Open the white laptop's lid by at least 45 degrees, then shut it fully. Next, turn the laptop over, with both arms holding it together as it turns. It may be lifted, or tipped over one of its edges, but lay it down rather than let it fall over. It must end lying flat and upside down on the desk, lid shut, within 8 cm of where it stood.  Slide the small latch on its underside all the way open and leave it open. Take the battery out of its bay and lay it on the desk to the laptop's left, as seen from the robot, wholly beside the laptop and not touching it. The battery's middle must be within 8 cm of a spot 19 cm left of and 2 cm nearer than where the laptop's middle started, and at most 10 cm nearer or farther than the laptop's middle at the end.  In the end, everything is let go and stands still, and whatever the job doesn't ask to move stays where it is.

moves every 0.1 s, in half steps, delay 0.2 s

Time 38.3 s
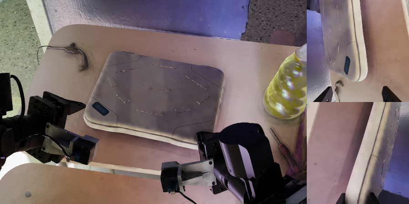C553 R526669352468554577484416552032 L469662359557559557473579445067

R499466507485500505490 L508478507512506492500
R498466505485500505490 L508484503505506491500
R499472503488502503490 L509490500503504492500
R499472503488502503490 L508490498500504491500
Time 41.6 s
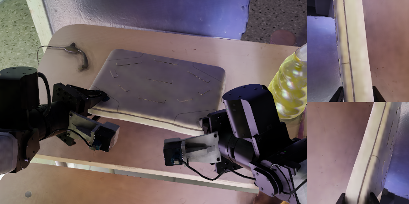C553 R527661354466565568488426566032 L479664372564545562478588459038

R495502504504500503521 L502476514513500499490
R494508507506500504521 L502466519516500497490
R495514509515498508537 L503460521519500498490
R499534503518498509519 L504454522521502497490
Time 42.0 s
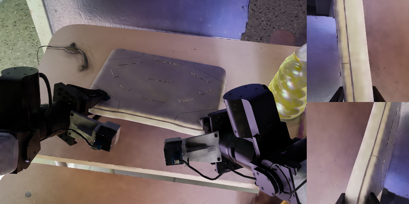C553 R527660354466564569488425565042 L479663372564545563478589459038

R500546509522498509513 L503456521519502498490
R501550515522498509500 L503456521519502498490
R499548527525498510493 L503456521519502498490
R502546528523500511491 L503456521519502498490
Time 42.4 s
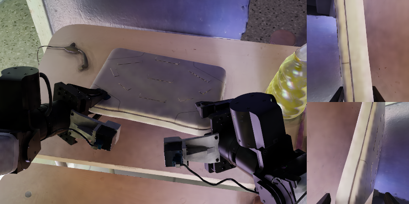C553 R525659356460552576492416554072 L479663373564544563478589460037

R504540518517500508495 L503456521519502498490
R505526506509500505483 L503456521519502498490
R507520497501502502484 L503458521519502498490
R510526493495502498475 L503466516515502499490
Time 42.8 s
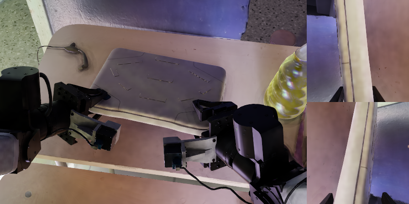C553 R524661361456539581497409542061 L479663373564544563478589460037

R510526493495504498483 L503484505509502500466
R512528492494504496491 L503492501505502502467
R512526492494504496465 L500504496502502504467
R513526494494504496465 L499510494499502503490
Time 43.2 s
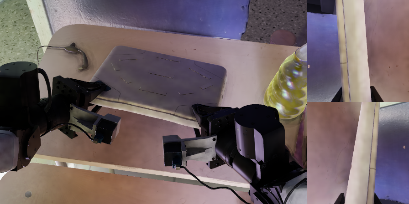C553 R523660361455537581498409540036 L479660375564541566480591463034

R512526492494504496465 L498512492497502504490
R512526492494502496490 L498512492
R512526492494502496490 L500512491
R512526492494502496490 L500512491
R510526493494502496490 L500512491
R510526493494502496490 L498512492
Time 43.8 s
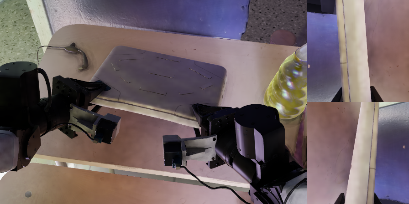C553 R523660361455537582499408540035 L479660375564541566481591463034

R510526493493502494490 L498512492
R508526494493502494490 L498512492
R508526494493502494490 L500512491
R508526494493502494490 L498512492
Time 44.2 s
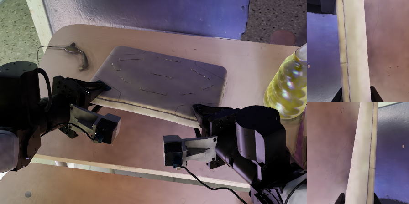C553 R523660361455536582499408540035 L479660375564540566481591463034

R508524494493500494490 L498512492
R506524495493500494490 L498512492
R506526495493500494490 L501512493
R505498502488504508504 L503492501490498498504
R502472510485508520500 L502474510483494492500
R500448496473508526500 L497452495469490495500
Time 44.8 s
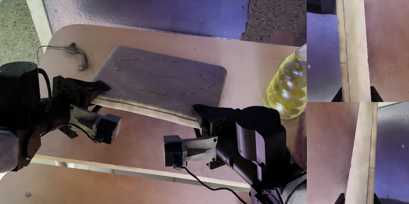C553 R523660361455536582500408540035 L479660375564541565481591463034

R497430479461508529500 L495432476459488497500
R493422457452506529500 L490426451449486500500
R490424445446504526500 L486428438444486504500
R485432436442500523504 L482434429442486508500
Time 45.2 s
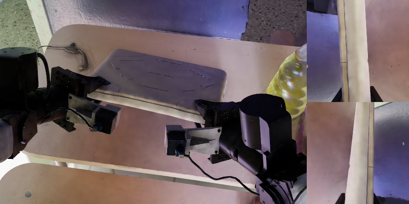C553 R524652359453542577509415552033 L479652372562551560480584449033

R481434432443498520500 L479438423443486509500
R480440425443498520500 L479444417443486509500
R480442421442498518500 L477444414443486509500
R482446424440498519500 L478450415443486509500
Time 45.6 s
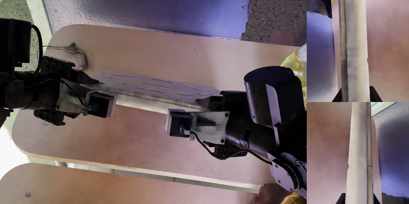C553 R522644352449555566515430570032 L477644363557567548477568431032

R484448428440500517500 L480454421443486509500
R486454438440504519500 L485462436443484507500
R485456450443508520500 L487466449445480506500
R489464476455510521500 L491476476455480503500
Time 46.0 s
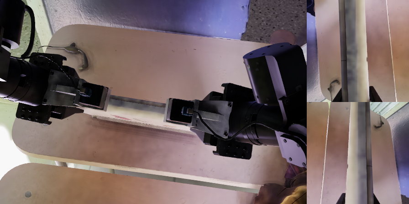C553 R520637342444569547517455587031 L474636351550582528477544414032

R494472496465512523500 L497482493464482499500
R496476506473512522500 L500488504471482496504
R497478508476512520504 L503488505475482494500
R497478508478512519500 L503490505476482491500
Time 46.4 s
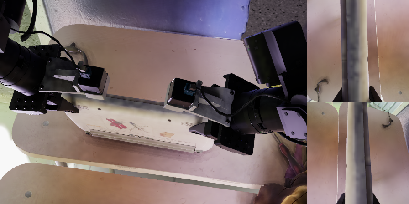C553 R519635341442572538521468592031 L473634351547586519477532408032

R498480510478514519500 L503490507478482491500
R499480512478514519500 L504490509477480489500
R500480513478516519500 L504490509477480489500
R500482509479516516500 L504492505480480490500
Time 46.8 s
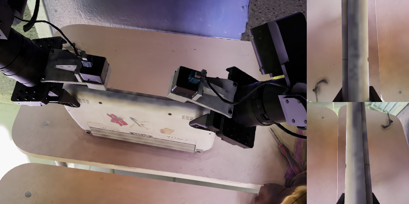C553 R520634343439571536523472593031 L474633353547587516478529407031

R500484504482514513500 L504492500481482489500
R499484503484514512500 L505492496482482491500
R499484503484514512500 L505492496482482491500
R499484503484514512500 L505492496482482491500
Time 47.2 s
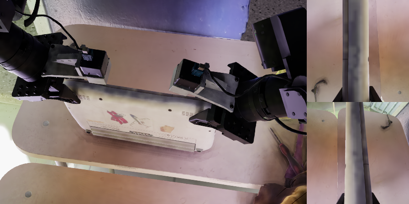C553 R520634344437570535524475594031 L474633354547587514479527406031

R499484503483514510500 L505492496482482491500
R500486500485514509500 L505492496485484492500
R498486496486514509500 L504494494485484492500
R498486496489512510500 L503494492488484493500
R498488496491510509500 L503494492488486493500
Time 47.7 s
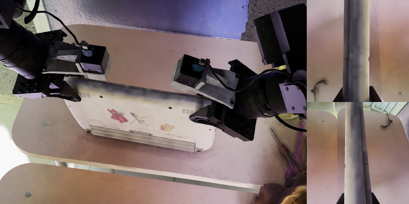C553 R520633345437570534526477594031 L474633355548587513480526405031

R496488497494508507500 L503496492489488494500
R497490499496506506500 L504496494491490495500
R498490501498504505500 L503498496494492496500
R498490501 L503498496496494497500
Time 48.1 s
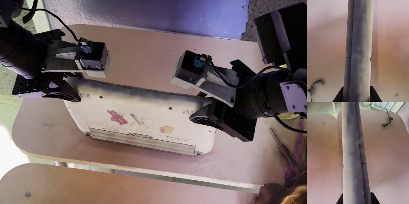C553 R520633344437570533529482594032 L474633355549586512484523404031

R498490501 L503500496
R498490501 L503500496
R498490501 L503500496
R502492528501504506500 L508500523494498496500
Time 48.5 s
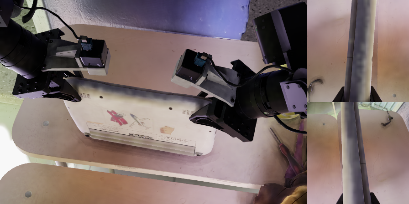C553 R520633344437571533530483594032 L474632355549586512486522403032

R508492556497506508500 L512500550491496495500
R509494566494512516514 L517504560487494491514
R506498574494514520510 L517510560485490487508
R498510563499514527509 L522518547485490483508
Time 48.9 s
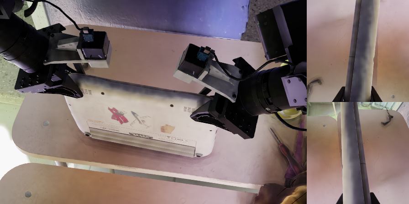C553 R521632348435570531537492593035 L475631358551585508492514401035

R484534545502506528500 L520534537483494483500
R478552539505506529507 L522544532483494482507
R479560536506508528506 L521548530484494481505
R480554538513512527508 L522554532486492480508
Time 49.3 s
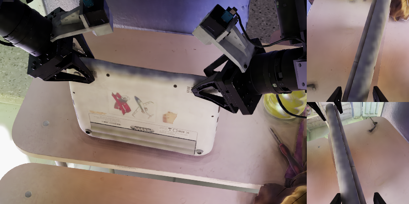C553 R522629355429559538551507585045 L479630364562578506507502400044

R480544542518514529505 L522556534488490479506
R487532544524518528505 L515554537490490478506
R494520543529520528500 L509550538493488477500
R499514545534524526505 L506548537495486476500
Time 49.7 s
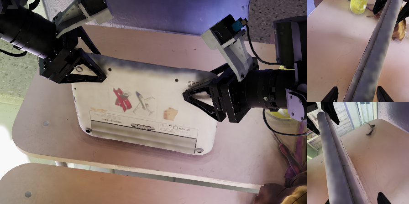C553 R520636358423547543559527576055 L483632366573568505520485403054

R502512546536528525500 L505548535495486476500
R502512546538532524500 L506550532495484476505
R503518543539532522500 L506552531493482475500
R500522542539534522505 L506552528494480474500
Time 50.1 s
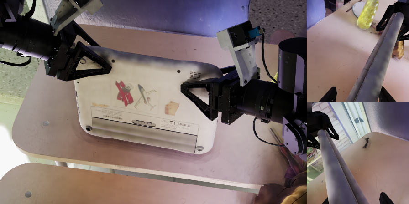C553 R520636363422529556563538568060 L484634372584553511529473408058

R497524537538536520500 L511544528502480475500
R496524533540538519500 L513540527508482474500
R500522529543540517500 L514538529510482473500
R499528536523532511494 L519544535492488484494
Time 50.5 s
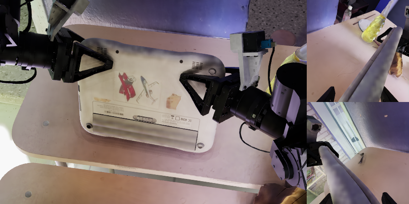C553 R521638370430507571565546560066 L484638377591536522537458417061

R498534538503520505494 L526548541478496495494
R495542540479510499494 L529552544467504505489
R493548545470506497490 L534558544460508510491
R487548539466502494488 L531558529458508515488
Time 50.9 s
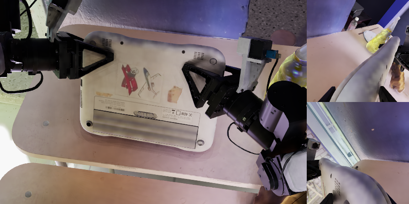C553 R524641377440500580567555550063 L484642385592530526539444427057

R483536534472498491488 L533548522464510517490
R484524532478496491491 L533536518473514517494
R483524530480494490492 L534534515475516518494
R481534525478494491493 L535544508473518517494
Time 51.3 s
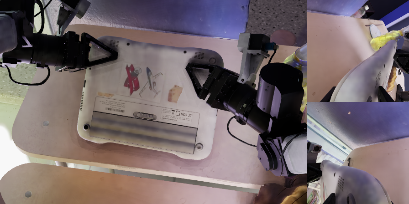C553 R525650382440521577562573529057 L484652391590540516542424450054

R479542521475492490494 L533554500470518516504
R483550515473490490514 L524558495469518519508
R489554510473490489500 L515560491471518518500
R491550504481488487500 L509554487475518518514
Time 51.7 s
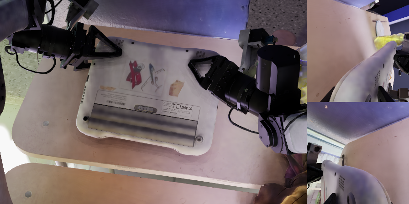C553 R526655385440534573559580511059 L485657395589545506545417466054

R489534501490484487493 L499558485475514518505
R484528499493482486500 L500544480481514520508
R478518501495480485504 L501542478483516521500
R478512501496482482507 L502530477485518520511
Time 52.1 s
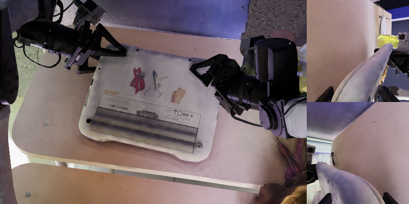C553 R528662386440549563555583489067 L486662396587549496547414483063

R478508504496482482506 L504526476488520521507
R479508503503482474511 L504532476495520527514
R482510504511480466510 L504540471502520532510
R487516500514478458513 L499544474508522536514
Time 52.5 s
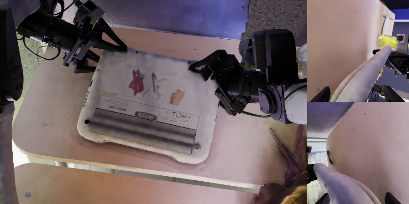C553 R528663386440556557554581477076 L486660397586551491551414493076

R489522496514476454508 L495542476512522539509
R495528494514476449506 L490538478515522542507
R498534492513474448500 L486532484520522542500
R498536492514474449500 L487524486521524536500
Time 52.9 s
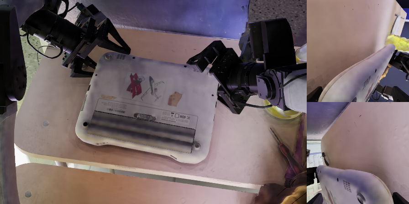C553 R529662386445563555559575472092 L485664396579560488560420497093

R503538492512474450500 L488514488522524532500
R506542489510474451500 L491506491524524528500
R511546486507474450500 L489504492524524528500
R513552485507474453500 L491502491524526527500
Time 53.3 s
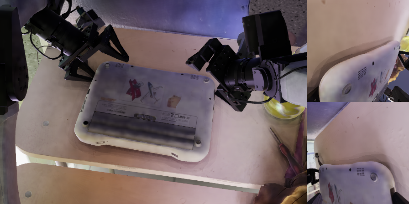C553 R529662387451569554566570471093 L483668395570570487570429498095

R513552485507474455500 L491502491523526525500
R511552486507474455500 L492508493523526525500
R507550488506474457500 L494514492522528523500
R504546489508474461500 L494516492521528521500
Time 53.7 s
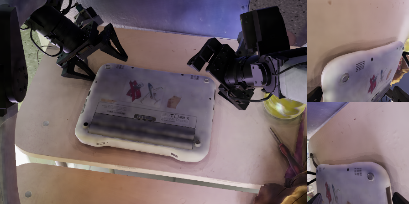C553 R531662386456573553571564470093 L481666395566574489575434498095

R502546490509472463500 L495518494520528519500
R501548488508472465500 L495518494522528518500
R501548488508472465500 L495518494522528518500
R501546488507474468500 L493518494521526517500
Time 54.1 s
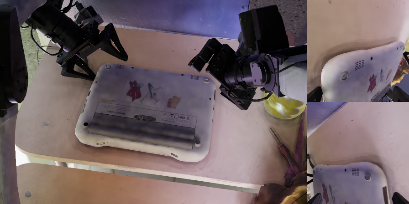C553 R531662386458574553573562471093 L481666395565576489576435498095

R504542489507476472500 L492518497517524512500
R506534490505478478500 L490516498515520508500
R506522493505480482500 L491516500511516506500
R503508496507482488500 L490512502508510503500
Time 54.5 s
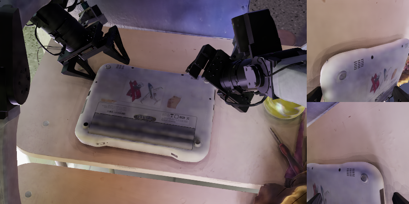C553 R531667385462577551579556474093 L482667394559580488579440489095

R499502498506486490500 L493508503505506502500
R500500500506490493500 L495504503
R499496503505492496500 L496504502
R499496503
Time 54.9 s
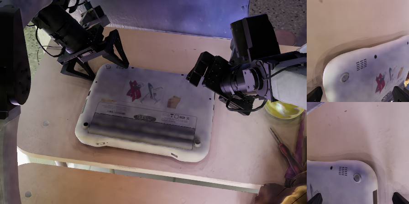C553 R531668384463578550583552479093 L481668394557581488579441483095

R498496501
R498496501
R498496501
R498496501
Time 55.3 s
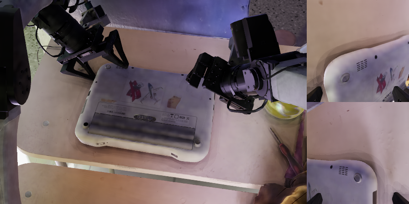C553 R532668384463578550584551483093 L481668394557581489579442482095

R499496503
R499496503
R499496503
R499496503
R499496503
R499496503
R499496503
R498470486 L495494489504512503500
R497446470 L491484480507522506500
R495430461 L487480473510528506500
R501420442505506502493 L485472467513534509495
R509430425504512503493 L481462465519538511495
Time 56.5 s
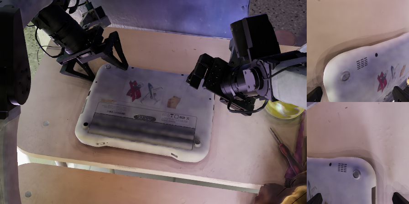C553 R531667382463579549584551481093 L481668393556582487579442479095

R518458421500514500500 L482458466519536511500
R525476417496516497491 L483456464519538511500
R530482418496518497491 L488464459517540512500
R532486417496520497495 L488470459514540511500
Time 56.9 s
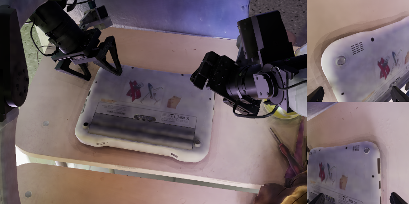C553 R532656373463577553582553480085 L478665390551585485577447465091

R531480415499520498490 L491474458514540511495
R533478414501522497490 L493474457515542513495
R532482417499520498495 L496476458514540511500
R535484415498522496491 L500476458515540513500
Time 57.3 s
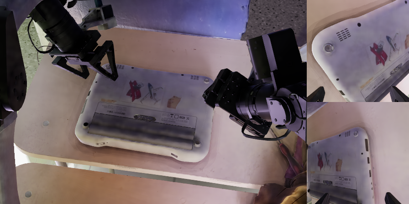C553 R535653361468577555581553473071 L477662385545588483572453449087

R537488414498522496491 L501480460515540513500
R535492415496522495495 L502482462514538511500
R529500440496516495500 L507486459517542512495
R522508467496512495500 L512488455518546514495
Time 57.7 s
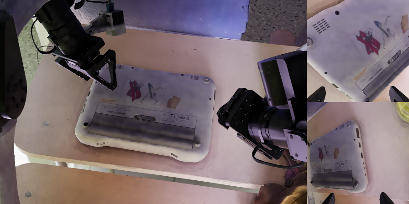C553 R539648347473576559577554466060 L478660379537591481562461432086

R517518483496508495500 L520490453521552517494
R514518487496506495500 L525492459525554515500
R510514489496504495500 L526494461526554514500
R509510491 L523496465526552514500
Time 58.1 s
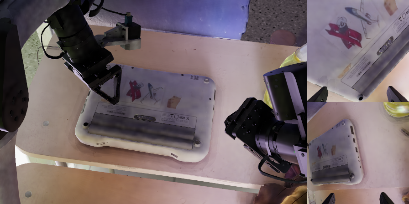C553 R541647344475577559576553463060 L481659372528594480550468419079

R507508492 L523496469526552514495
R506506493 L524498471528552513495
R503500496 L523500474528552513495
L520500477526552514500
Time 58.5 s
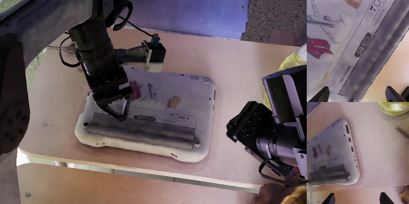C553 R542649343477578558577551461060 L488660364516597484526480406074

R498496501 L522502485526548514500
L522504490524542513500
L518506491522536509500
L511500499517526508500
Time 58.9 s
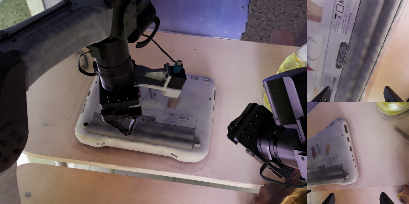C553 R542649342478578558577551461060 L492661358507599490503490401072

L507500506516522506495
L507500510515518504495
L510504506513520505500
L511506504513520505500
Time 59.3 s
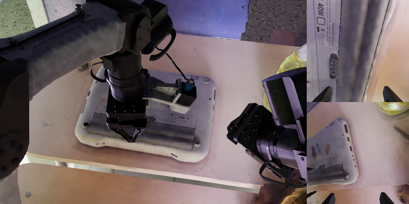C553 R542649342478578558577551461060 L494663357503600494493494400069

L511504506513520505500
L509506505513520505500
L506502508510516502500
L503498507510512502500
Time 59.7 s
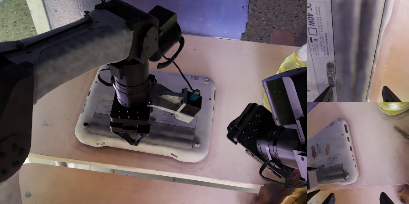C553 R542649342478578558577551461060 L496665357500600498485498401067

L502494508507508501500
L501494506507506501500
L500492504504506500500
L500492504504504500500
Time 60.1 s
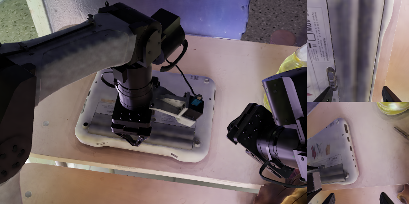C553 R542649342478578558577551461060 L496666357500600499482499402067

L499492503504504500500
L499494503
L501494502
hold
